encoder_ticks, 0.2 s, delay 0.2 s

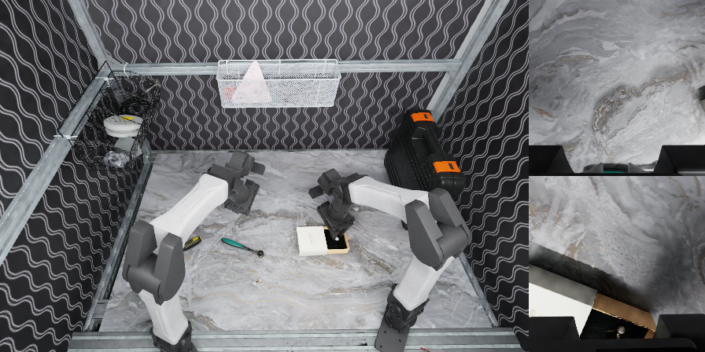R joints -31 100 65 -49 0 1, 261 -202 36, 9 4 -100, 34 -94 0, 24. L joints 21 103 87 -50 0 0, 334 104 123, 35 -22 -91, -51 -86 1, 27. Camera -143 86 874, 64 -7 -77, -12 -99 -1
1699,3185,2785,1489,2048,2065,24,2292,3215,3036,1478,2052,2047,27

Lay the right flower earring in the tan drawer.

1707,3167,2824,1430,2048,2063,20,2292,3215,3036,1478,2052,2047,28
